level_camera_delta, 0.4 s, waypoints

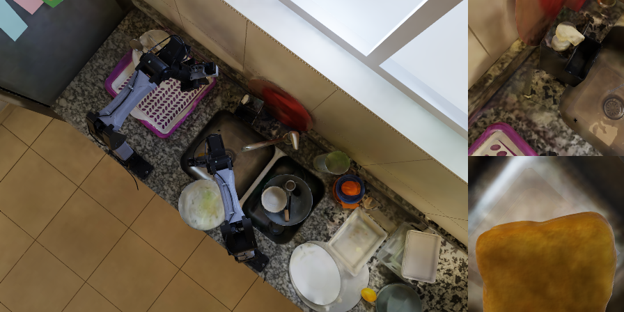R -77 1265 76, -17 98 13, -7 -14 99, 50. L -100 1079 339, 64 76 -5, 0 -7 -100, 0. Camera 1473, 0 100 7, 100 0 0

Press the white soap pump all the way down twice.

R526397549534550495460 L565508498503536487500
